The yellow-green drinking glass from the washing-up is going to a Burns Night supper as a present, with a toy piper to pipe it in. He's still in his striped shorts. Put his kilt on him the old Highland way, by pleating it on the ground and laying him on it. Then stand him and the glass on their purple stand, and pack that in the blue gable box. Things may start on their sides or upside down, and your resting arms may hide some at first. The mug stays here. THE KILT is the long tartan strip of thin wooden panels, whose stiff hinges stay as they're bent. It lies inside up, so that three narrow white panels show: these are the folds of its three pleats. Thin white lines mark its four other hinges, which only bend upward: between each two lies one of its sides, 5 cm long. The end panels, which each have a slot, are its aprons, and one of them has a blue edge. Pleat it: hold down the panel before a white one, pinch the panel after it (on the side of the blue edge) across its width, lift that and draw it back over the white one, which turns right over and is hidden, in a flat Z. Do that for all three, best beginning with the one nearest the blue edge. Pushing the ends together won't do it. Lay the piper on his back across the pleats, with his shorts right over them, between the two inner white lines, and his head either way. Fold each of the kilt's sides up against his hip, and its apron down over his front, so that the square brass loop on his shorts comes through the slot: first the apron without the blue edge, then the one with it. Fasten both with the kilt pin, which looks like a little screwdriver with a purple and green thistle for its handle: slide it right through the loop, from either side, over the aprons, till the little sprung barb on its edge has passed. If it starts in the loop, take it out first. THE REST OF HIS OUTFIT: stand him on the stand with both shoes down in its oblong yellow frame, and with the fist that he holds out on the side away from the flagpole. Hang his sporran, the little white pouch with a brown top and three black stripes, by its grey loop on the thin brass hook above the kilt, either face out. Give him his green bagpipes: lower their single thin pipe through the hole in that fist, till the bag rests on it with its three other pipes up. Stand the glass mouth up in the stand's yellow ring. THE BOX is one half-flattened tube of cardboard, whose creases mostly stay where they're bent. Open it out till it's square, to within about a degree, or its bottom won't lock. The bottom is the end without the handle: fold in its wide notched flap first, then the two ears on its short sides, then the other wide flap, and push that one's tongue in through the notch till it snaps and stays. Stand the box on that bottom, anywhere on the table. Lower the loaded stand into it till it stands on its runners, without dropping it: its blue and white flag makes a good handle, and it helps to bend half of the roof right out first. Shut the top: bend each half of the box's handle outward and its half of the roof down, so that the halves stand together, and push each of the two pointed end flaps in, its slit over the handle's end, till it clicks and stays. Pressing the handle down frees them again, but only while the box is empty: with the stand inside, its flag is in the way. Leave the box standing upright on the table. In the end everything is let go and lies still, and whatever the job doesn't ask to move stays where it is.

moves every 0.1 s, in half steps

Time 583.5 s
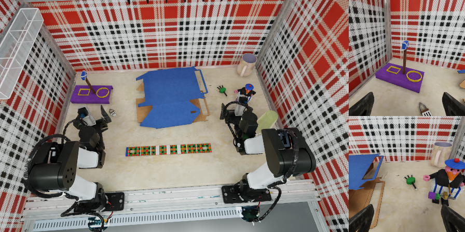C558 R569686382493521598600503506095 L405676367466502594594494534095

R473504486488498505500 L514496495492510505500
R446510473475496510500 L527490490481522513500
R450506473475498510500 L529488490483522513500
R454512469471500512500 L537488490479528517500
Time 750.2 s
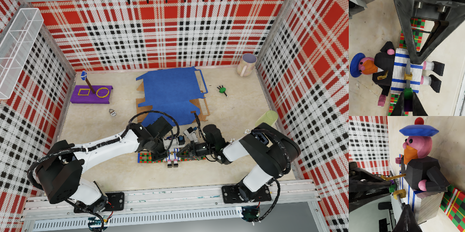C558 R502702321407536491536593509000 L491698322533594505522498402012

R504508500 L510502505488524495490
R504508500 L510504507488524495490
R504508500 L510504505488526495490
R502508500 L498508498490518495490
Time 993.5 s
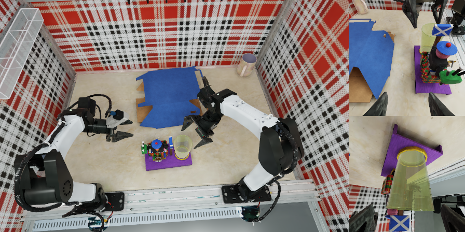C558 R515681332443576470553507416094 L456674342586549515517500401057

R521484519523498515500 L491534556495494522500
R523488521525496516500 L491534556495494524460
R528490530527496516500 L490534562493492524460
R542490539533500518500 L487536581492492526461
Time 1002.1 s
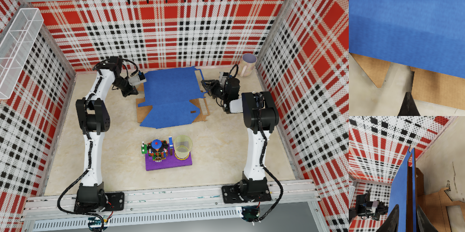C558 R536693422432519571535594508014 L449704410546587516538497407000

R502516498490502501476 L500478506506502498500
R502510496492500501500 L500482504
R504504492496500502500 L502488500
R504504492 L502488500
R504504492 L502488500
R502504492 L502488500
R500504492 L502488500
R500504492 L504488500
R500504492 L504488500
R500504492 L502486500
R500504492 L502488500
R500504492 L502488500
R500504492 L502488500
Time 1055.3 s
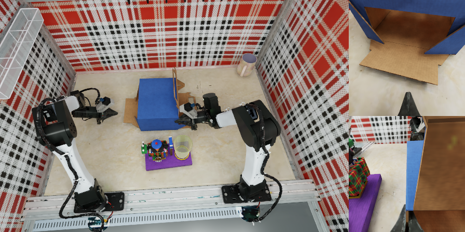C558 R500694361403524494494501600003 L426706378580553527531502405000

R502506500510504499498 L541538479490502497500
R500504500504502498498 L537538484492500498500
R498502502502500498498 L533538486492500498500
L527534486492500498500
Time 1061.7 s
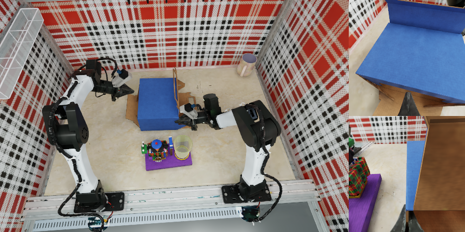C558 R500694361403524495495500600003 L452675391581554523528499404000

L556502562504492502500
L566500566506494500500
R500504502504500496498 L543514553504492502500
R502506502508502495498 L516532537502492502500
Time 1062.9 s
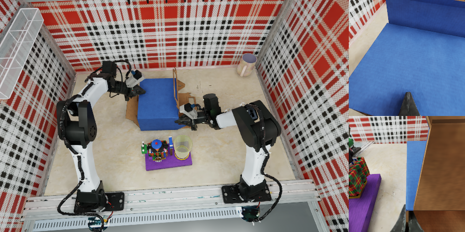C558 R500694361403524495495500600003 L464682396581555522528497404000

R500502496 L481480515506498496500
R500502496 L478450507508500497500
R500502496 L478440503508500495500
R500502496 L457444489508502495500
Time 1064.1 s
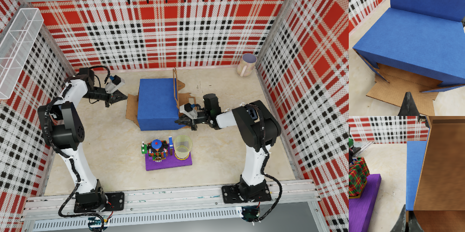C558 R500694361403524495495500600003 L442682385581555522530493405000

R500504496 L458518469514504495500
R500502496 L459526477518502497500
R500502496 L459534481518502497500
R500502496 L468518494520502497500
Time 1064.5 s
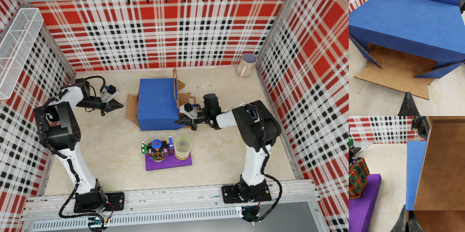C558 R500694361403524495495500600003 L435691379581554522530494405000

R500502496 L470510500522502497500
R500504496 L474512496518502497500
R500502496 L475518490512500497500
R500502496 L476516493510500497500
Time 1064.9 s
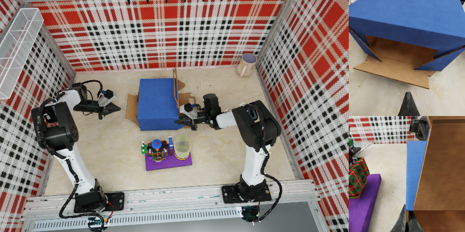C558 R500694361403524495495500600003 L432693377581554523529497404000

R500502496 L480514497510500497500
R500502496 L482512499510500497500
R500502496 L484514499508498495500
R500504496 L482514497506498494500
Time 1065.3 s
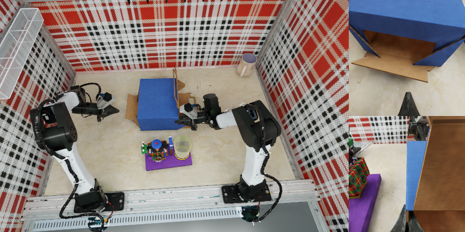C558 R500694361403524495495500600003 L431695376581554524529499404000

R500502496 L484512499506498494500
R500502496 L488508503506498494500
R500502496 L492506503504498494500
R500502496 L494508506500498496500
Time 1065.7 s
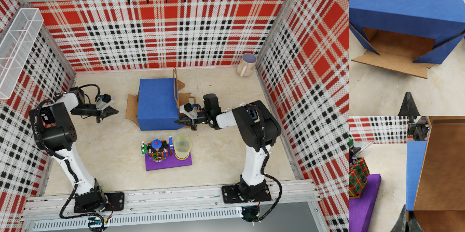C558 R500694361403524495495500600003 L430696375581554524529501404000

R500502496 L492512505498496498500
R500502496 L492512505
R500502496 L492512505
R500502496 L492512503
R500502496 L494512504
R500502496 L494510502
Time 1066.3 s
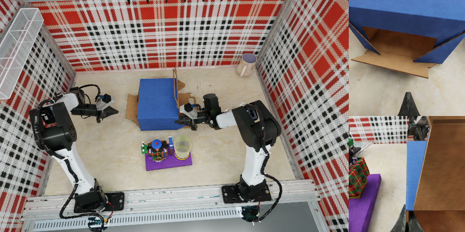C558 R500694361403524495495500600003 L430697376581554525529501404000

R500502496 L494508502
R500502496 L494508502
R500502496 L494506502
R500502496 L494506502
R500502496 L494506502
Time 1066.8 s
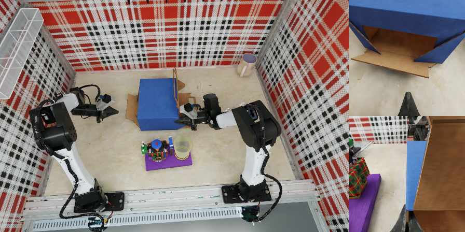C558 R500694361403524495495500600003 L429697376581554525529501404000

R500504496 L494504502
R500502496 L494504502
R500502496 L494504502
R500502496 L496504502
R500502496 L496504502
R500502496 L496502502
R500502496
R500502496
R500502496 L514520503496498498500
R500502496 L530540504
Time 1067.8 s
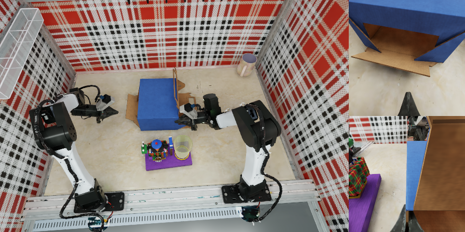C558 R500694361403524495495500600003 L429699376580554525531499405000

R500502496 L540554504496500500500
R500502496 L546556509498500504500
R500504496 L543532517504500504500
R500502496 L537514522508500506500
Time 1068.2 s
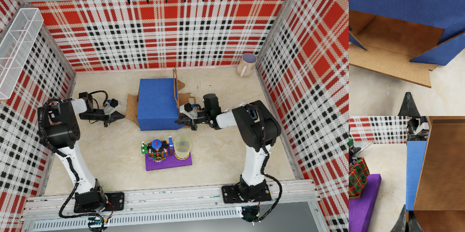C558 R500694361403524495495500600003 L436707375581554523530496405000

R500502496 L529490516504498506500
R500502496 L526472504498498504500
R500502496 L530446508506504496500
R500502496 L535418518519512489500
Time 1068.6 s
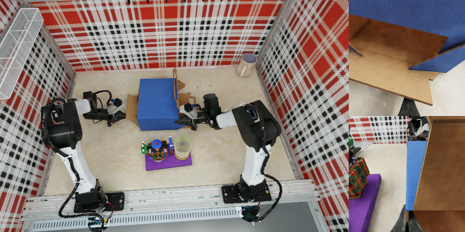C558 R500694361403524495495500600003 L440706375581554522530493405000

R500504496 L541420519519516481500
R500502496 L549422517520520473500
R500502496 L557432512518522467500
R500502496 L560446506514522465500
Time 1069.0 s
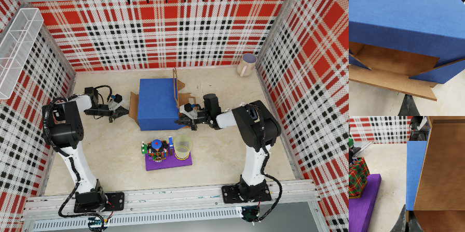C558 R500694361403524495495500600003 L444700377587546520524496403000

R500502496 L552458503512518469500
R500502496 L548462503512516473500
R500502496 L546464501511516477500
R500504496 L546466501509514477500
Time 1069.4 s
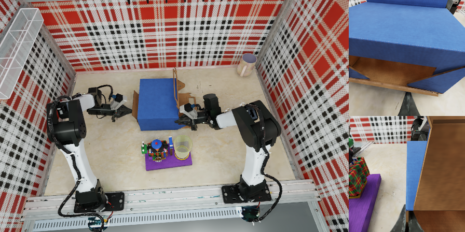C558 R500694361403524495495500600003 L449698378592536515518497402000

R500502496 L544468501509514479500
R500502496 L540472500507512480500
R500502496 L532474502507510484500
R500502496 L526474502507508488500
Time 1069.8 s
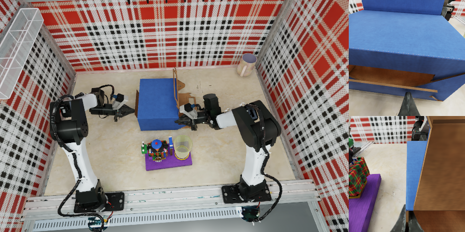C558 R500694361403524495495500600003 L451697378594532514515497401000

R500502496 L518480501506506492500
R500502496 L514484503506504496500
R500502496 L514484503506504496500
R500502496 L514484503506504496500
R500504496 L514484503506504496500
R500504496 L514484503506504496500
R500502496 L514484503506504496500
R500502496 L514484503506504496500
R500502496 L514484503506504496500
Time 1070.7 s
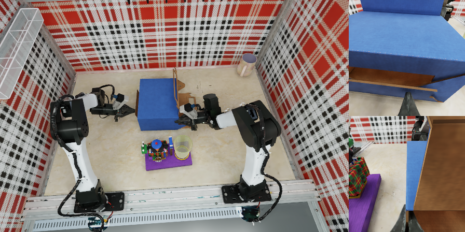C558 R500694361403524495495500600003 L452697378594532513515497401000

R500502496 L510484503506502496500
R500502496 L504486502
R500504496 L500488502
R500504496 L498488502
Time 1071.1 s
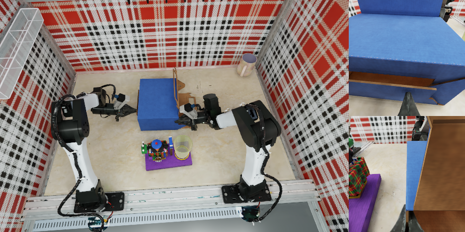C558 R500694361403524495495500600003 L453697378594531512514498401000

R500502496 L498488502
R500502496 L498490502
R500502496 L498490502
R500502496 L498490502
R500504496 L498490502
R500502496 L498490502
R500502496 L498490502
R500502496 L498492500
R500502496 L498492500
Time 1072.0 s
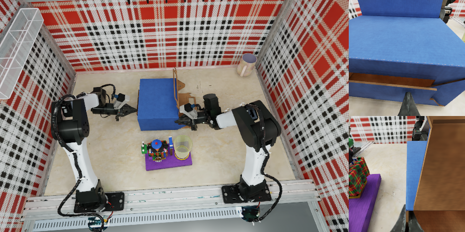C558 R500694361403524495495500600003 L453696378595530513514499401000

R500504496 L498494500
R500502496 L498494500
R500502496 L498494498
R500502496 L498494498
R500502496 L498494498
R500502496 L498494498
R500502496 L498494498
R500502496 L498494498
R500502496 L498496498
R500502496
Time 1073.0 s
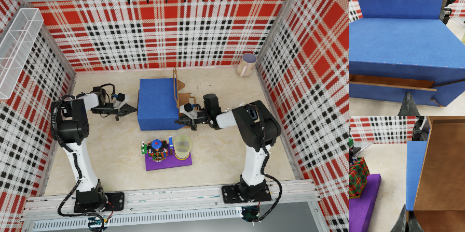C558 R500694361403524495495500600003 L453695378595529513514500401000

R500502498
R500502496
R500502496
R500502496
R493496492506494502498 L510492499500500496500
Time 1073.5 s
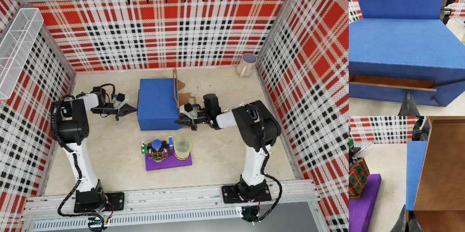C558 R500694361403524495495500600003 L453695378595529513514501401000

R487490485510490505498 L524482501504502492500
R485484487516488507498 L530482500504504492500
R481478491522486507498 L534486502504504494500
R479476489521484509498 L530492502502504496500
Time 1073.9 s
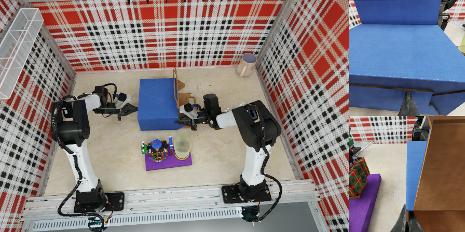C558 R500694361403524495495500600003 L456693378596527513513501401000

R479474487521484509498 L526498502
R477474485521482511498 L530498502502504496500
R475472482521480511498 L534498500502506496500
R473470480523480511498 L538498498504508496500
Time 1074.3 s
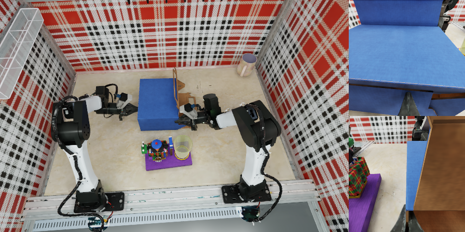C558 R500694361403524495495500600002 L458694378596526513513500401000

R471468478523478513498 L540498498502508498500
R471468478523478513498 L540498496502508496500
R471468478523478513498 L542496495502508496500
R475476478515482511498 L532496496502506498500
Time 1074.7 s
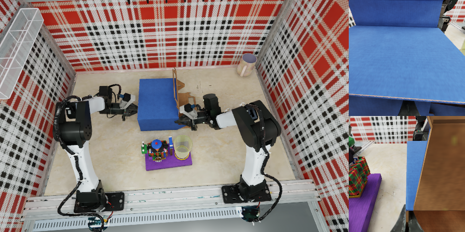C558 R500694361403524495494499600002 L461694377596525511512500401000

R479482479510486507498 L524494497504504498500
R481486479506488506498 L522494499
R481486479506486506498 L518500497502504500500
R481486479506486506498 L514504497500504502500
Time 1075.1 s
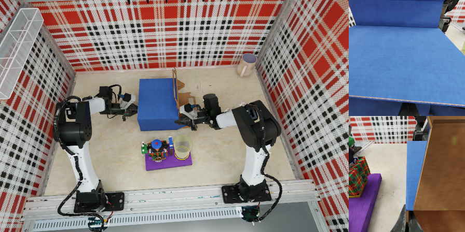C558 R500694361403524495494499600002 L462694377596525512512500401000

R481486479506486506498 L512510497498504504500
R481486479506486506498 L510516499498504506500
R481486479506486506498 L510514499498504506500
R481486479506486506498 L510514501498504506500
